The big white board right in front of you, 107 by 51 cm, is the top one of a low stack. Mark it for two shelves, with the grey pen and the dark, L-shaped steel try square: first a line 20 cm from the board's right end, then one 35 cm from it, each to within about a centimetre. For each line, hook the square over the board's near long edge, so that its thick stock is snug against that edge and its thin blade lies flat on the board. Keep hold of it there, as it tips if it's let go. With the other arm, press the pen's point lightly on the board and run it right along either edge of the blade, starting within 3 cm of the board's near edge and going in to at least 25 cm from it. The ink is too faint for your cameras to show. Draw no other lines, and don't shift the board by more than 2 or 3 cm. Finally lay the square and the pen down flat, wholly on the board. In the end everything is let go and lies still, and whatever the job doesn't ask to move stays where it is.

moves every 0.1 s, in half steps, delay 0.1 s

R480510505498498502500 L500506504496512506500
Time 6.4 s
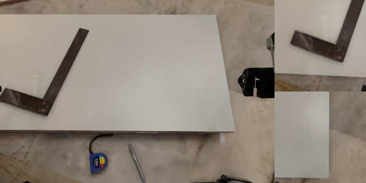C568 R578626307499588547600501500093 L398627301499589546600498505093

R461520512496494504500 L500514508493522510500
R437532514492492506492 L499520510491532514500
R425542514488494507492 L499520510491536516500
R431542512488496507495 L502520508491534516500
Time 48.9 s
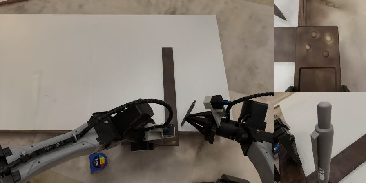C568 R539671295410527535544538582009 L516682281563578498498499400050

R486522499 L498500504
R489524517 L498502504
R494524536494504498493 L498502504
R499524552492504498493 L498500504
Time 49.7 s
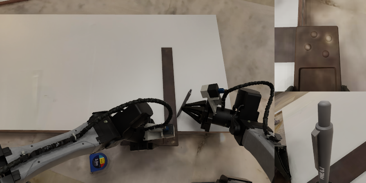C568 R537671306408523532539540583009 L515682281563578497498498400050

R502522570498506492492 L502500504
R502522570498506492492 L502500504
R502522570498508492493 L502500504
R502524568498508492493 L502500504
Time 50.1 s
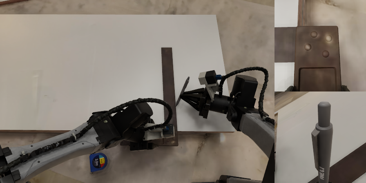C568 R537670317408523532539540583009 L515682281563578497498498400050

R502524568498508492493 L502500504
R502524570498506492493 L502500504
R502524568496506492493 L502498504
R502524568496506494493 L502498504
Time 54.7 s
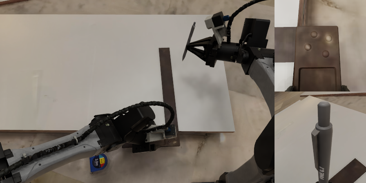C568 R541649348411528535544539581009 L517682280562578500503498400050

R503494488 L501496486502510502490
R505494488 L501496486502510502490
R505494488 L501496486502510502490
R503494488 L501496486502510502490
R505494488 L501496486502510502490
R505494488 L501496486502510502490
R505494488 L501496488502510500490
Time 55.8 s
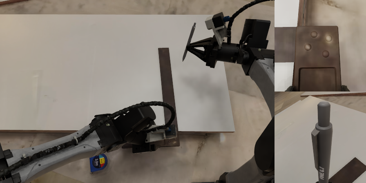C568 R541648347411528535544540581009 L516682280562579500503498400050

R502496494 L500498492502508498490
R502494496 L500498492502508498490
R502496498 L500498492502508498490
R502496498 L502498492502508498490
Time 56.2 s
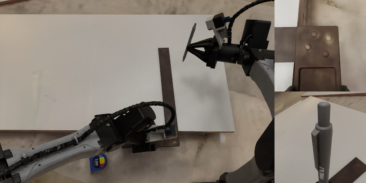C568 R541648347410527535543540581009 L516682280561579500503498400050

R502496498 L502498492502508498490
R502496498 L500498492502508498490
R502496498 L500498492502508498490
R502496498 L500498492502508498490
L500498492502508498490
L500498492502508498490
L502498492502508498490
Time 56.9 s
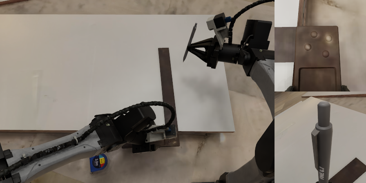C568 R541648347410527535543539581009 L516682280561579500503498400050

L502498492502508498490
L500498494502506500490
L502498494
L502498494
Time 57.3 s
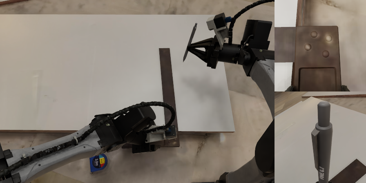C568 R541648347410527535543539582009 L516682280561579500502498400050

L500480496504504498490
L500464496506504498490
L496434496508504498490
L496406498512504499490
L502404500512502495490
R489502481 L490414505515502489490
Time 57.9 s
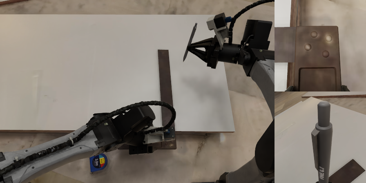C568 R541648347410527535543539582009 L512678277556583496500495400050

R478504465 L477424513519502483490
R465504444 L471434518521502481490
R458500437500502502493 L467446518521502481490
R451502439 L473456522519502483490
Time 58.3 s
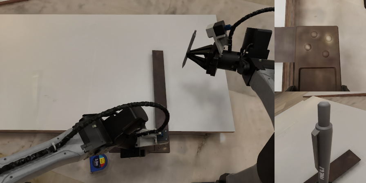C568 R538649337410526535542538582009 L505674275555584497501496400050

R449504441 L479462523519504483490
R453504445 L481462521519506481490
R453506443500506500493 L483460519519506479490
R466504464500506500493 L495456520519506479490
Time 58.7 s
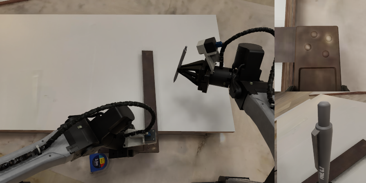C568 R530649324409524533540538583009 L497675274554584497502496400050

R468504466500508502492 L497456520519506479490
R464504462498508502493 L495458522519506479490
R455508445496508502492 L485462521519506481490
R466500464498508500493 L493462522519506481490
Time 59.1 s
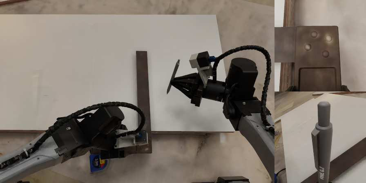C568 R524650314408523533539538583009 L491675274554584497502496400050

R468500468500510500493 L493462520519506481490
R466504464498510500493 L491464518519508481490
R457512445496510502492 L483466517519508481490
R468506464496510502492 L491466520519506483490
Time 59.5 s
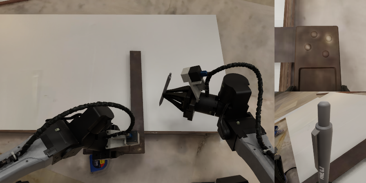C568 R518650304408522532538537584009 L485674274555584498502496400050

R470510472496512502493 L495478520517506483490
R469516480496514502492 L499488518515508483490
R464524472496512502492 L499494520513508483490
R475514487498512502492 L507486522515508483490
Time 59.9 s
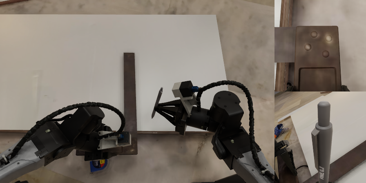C568 R512653295408522531538538584009 L480677273554584497502495400050

R482514507500514502492 L519486523515506481490
R487518519500514502493 L525494519511506481490
R485524517498512502493 L525498519511506483490
R487524517498510500492 L523498517507506482490
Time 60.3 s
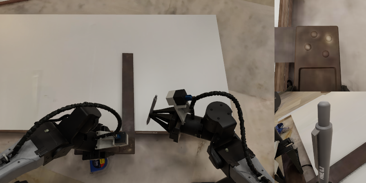C568 R510655293408522533539538584009 L479679274555583497501496400050

R487516517500510502493 L523500515507506484490
R491508518500508502492 L523504515507504486490
R493504516500508502493 L523508513505504486490
R495500514500508500493 L521510511505504488490
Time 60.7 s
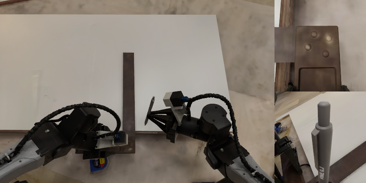C568 R508658294408522534540538583009 L480680275557582498501497400050

R495502512498508500493 L520510509505504488490
R495504512498506500493 L518506509503504490490
R497504512498506500493 L516504507502504492490
R497504512498506500493 L514502507502502492490
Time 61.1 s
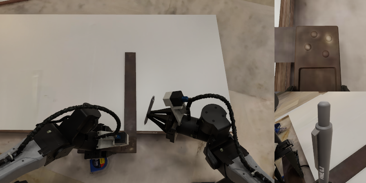C568 R508658294409521535540538583009 L481681275559581498500498400050

R497504512498506500493 L512502507502502494490
R497504510498506500492 L512502507502502494490
R497504510498506500493 L512502507502502494490
R497504512498506500493 L512502507502502494490
R497504512498506500493 L512502507502502494490
R497504512498506500493 L512502507502502494490
R497504512498506500493 L512502507502502494490
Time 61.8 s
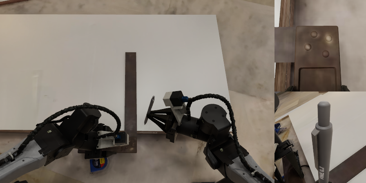C568 R508658294409521535540538583009 L481681275559581498500498400050

R497504510498506500493 L510502507502502494490
R497502510 L508500506
R498502506 L504500504
R498502504 L502500504
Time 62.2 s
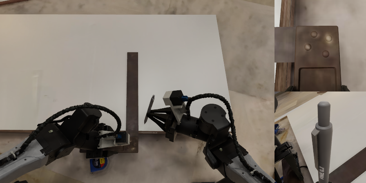C568 R508658295409522536542538583009 L482682275561579498499498400050

R498502504 L502500504
R498502504 L502498504
R498502504 L502498504
R498502502 L502498504
R498502502 L502498504
R498502504 L502498504
R498502502 L502498504
R498502502 L502498504
R498502504 L502498504
R490508503 L495498512
R482516503 L491498520
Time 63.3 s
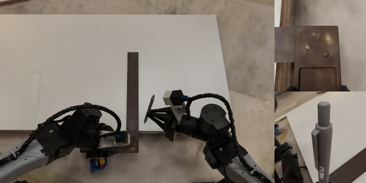C568 R508658295409521536542538582009 L482682276561579498499498400050

R476520503 L486498527502498502490
R476522505 L484496529
R478516507 L482496529
R477514509 L480494531504498504490
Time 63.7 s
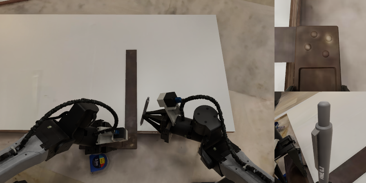C568 R504663294409523535541539582009 L480682279562578499500498400050

R477512509502504504493 L476494535504496506490
R477512509502504504493 L474494539504492508490
R481514509502506504493 L473498545510488509490
R486512507504506502493 L471500554514480507490
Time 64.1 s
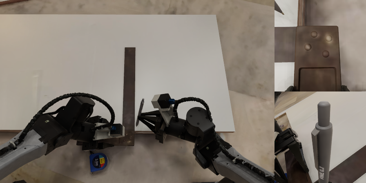C568 R501666294409523535541539582009 L479682281562578497498498400050

R492510508504504502493 L471502552514480509490
R496510508 L473504551514482509490
R498506506 L480506541510486509490
R498504504 L482506535508490508490
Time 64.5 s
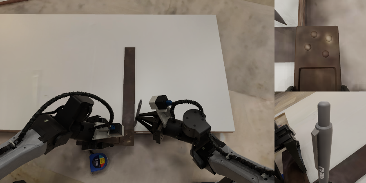C568 R500669295409523535542539582009 L478682281563578497498497400050

R498498504 L486506529506492508490
R498498506 L486506529504492508490
R498502504 L489506525504494508490
R498502504 L491506520504494508490
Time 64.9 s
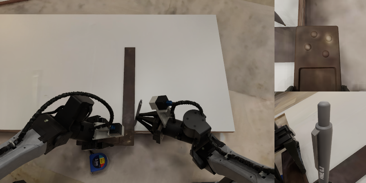C568 R500668295409522536542538583009 L478682281563578497498497400050

R500504504 L495506516504496506490
R500504504 L495506512504496506490
R498502504 L495506514504496506490
R500504504 L495506514504496506490
R500504504 L495506514504496506490
R500504502 L495506514504496506490
R500504502 L495506514504496506490
R500504504 L495504514504496506490
R500504504 L495504514502496506490
R500504504 L495504514502496506490
R498504504 L495504514502496506490
R498504504 L495504514502496506490
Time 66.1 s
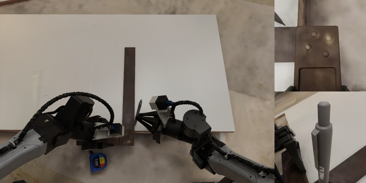C568 R500668295409522536542538583009 L478682281563578497498498400050

R500502502 L495504514502496506490
L495504514502496506490
L495504514502496506490
R512498501 L496502508502498502490
R524496497 L498500502500498500490
R522500497 L498502502
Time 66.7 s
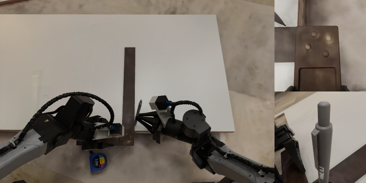C568 R500669295409522536542538582009 L478682281562578497498498400050

R514504497 L496502502
R500516496 L496502502
R492522496 L496502502
R492528498 L498502502
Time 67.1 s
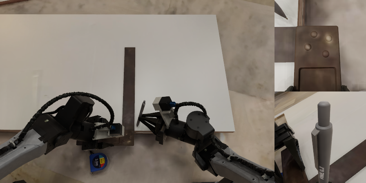C568 R502670295410522536543539582009 L478682281562578497498498400050

R494526500 L496502502
R492524500 L498502502
R490524499 L498502502
R493526518492502496493 L498502502
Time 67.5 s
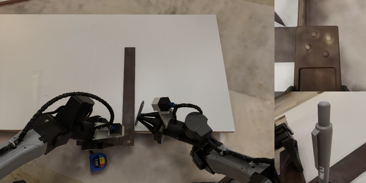C568 R500670295409518537541537583009 L478682281562578497498498400050

R496526536492502494493 L498502502
R497526554490502493492
R498526566490502491492
R498526564492500492492
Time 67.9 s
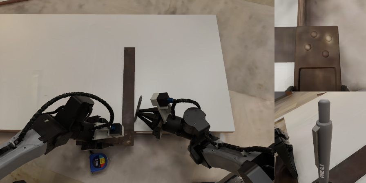C568 R500670300409517537540538583009 L478682281562578497498498400050

R498526564492498492492
R501526560492498492492
R501526560492498492492
R501526558492496492492
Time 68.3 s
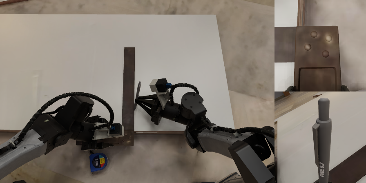C568 R499670313409517538542538583009 L478682281562578497498498400050

R501526560492496492492
R501526560492498492492
R501526558492498494492
R501526558492498494492
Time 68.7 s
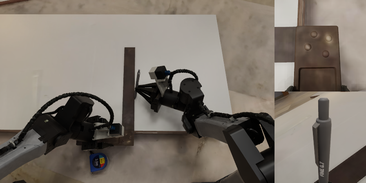C568 R499670323409518538542537583009 L478682281563578497498498400050

R501526560492498494492
R501526560492498494492
R501526560490496493492
R501526560490496493492
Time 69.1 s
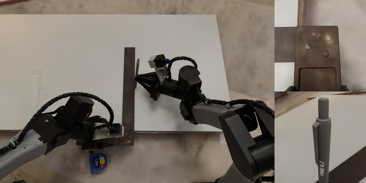C568 R499670333409518538542537583009 L478682281563578497498498400050

R501526560490498493492
R501526560492498494492
R501526560492498494492
R503526560492498494493
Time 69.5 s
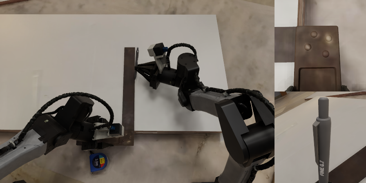C568 R499670344409518538542537583009 L478682281563578497498498400050

R503526560492498496493
R503526560492496496493
R503526560492496496492
R503526560492498496492
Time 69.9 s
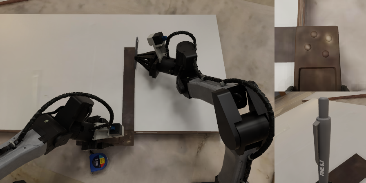C568 R498670354409518538542537583009 L478682281563578497498498400050

R501526558490498495493
R502510538490498495492
R503492520492498496492
R506464504492496496492
